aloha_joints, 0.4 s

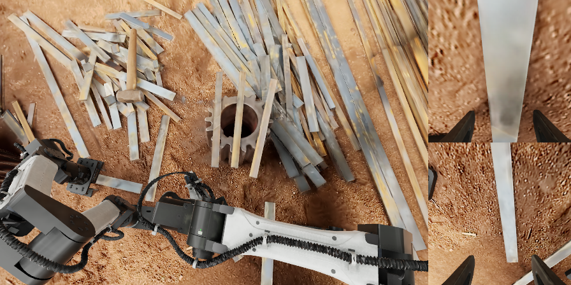R joints 85 101 85 -69 0 53, 26 42 121, 0 8 -100, 53 -84 -7, 64. L joints 54 73 33 -50 0 -30, 101 436 13, 0 -1 -100, 99 -11 0, 64. Camera 49 -5 727, 29 9 -95, 12 -99 -6
[0.938, 1.283, 0.582, -0.878, 0.004, -0.527, 0.69, 1.492, 1.770, 1.485, -1.209, -0.003, 0.933, 0.68]

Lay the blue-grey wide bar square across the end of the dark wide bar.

[0.938, 1.291, 0.575, -0.852, 0.005, -0.526, 0.68, 1.467, 1.849, 1.540, -1.261, 0.000, 0.782, 0.68]
